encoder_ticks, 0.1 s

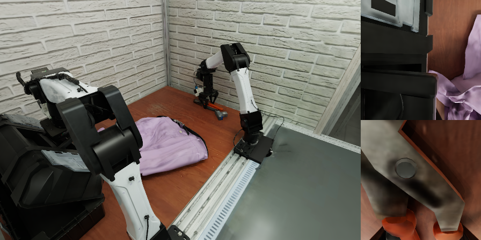R joints -27 125 91 -64 2 -18, 332 -486 14, -15 2 -99, -16 -99 0, 67. L joints -4 104 100 -62 -3 -6, 432 277 208, 42 1 -91, 4 -100 0, 21. Camera -159 406 606, 51 -63 -58, -78 -63 0
1737,3472,3088,1325,2074,1842,67,1998,3228,3187,1348,2015,1976,21

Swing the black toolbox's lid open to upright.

1737,3472,3088,1325,2074,1842,27,1944,3229,3209,1329,1784,1963,0
